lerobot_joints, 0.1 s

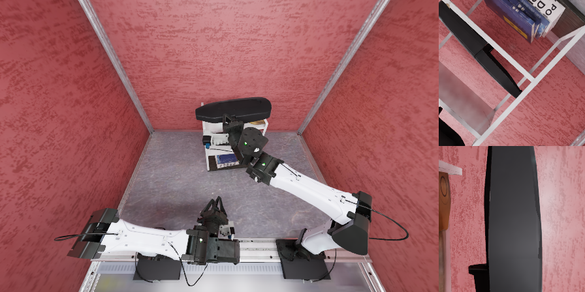R joints 51 93 85 14 31 -98, 380 32 443, 94 33 9, -12 5 99, 24. L joints -94 73 46 -45 -75 64, 145 67 213, 95 -16 -25, -6 73 -68, 33. Camera -52 59 797, 64 -1 -77, 0 -100 1
{"right_j1.pos": 51.3, "right_j2.pos": 92.8, "right_j3.pos": 85.1, "right_j4.pos": 13.8, "right_j5.pos": 31.2, "right_j6.pos": -97.6, "right_grip.pos": 27, "left_j1.pos": -94.5, "left_j2.pos": 72.7, "left_j3.pos": 46.1, "left_j4.pos": -44.7, "left_j5.pos": -74.6, "left_j6.pos": 64.2, "left_grip.pos": 36}

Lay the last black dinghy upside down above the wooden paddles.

{"right_j1.pos": 48.8, "right_j2.pos": 96.7, "right_j3.pos": 82.1, "right_j4.pos": 25.2, "right_j5.pos": 30.6, "right_j6.pos": -99.5, "right_grip.pos": 0, "left_j1.pos": -94.5, "left_j2.pos": 72.7, "left_j3.pos": 46.1, "left_j4.pos": -44.7, "left_j5.pos": -74.6, "left_j6.pos": 64.2, "left_grip.pos": 37}
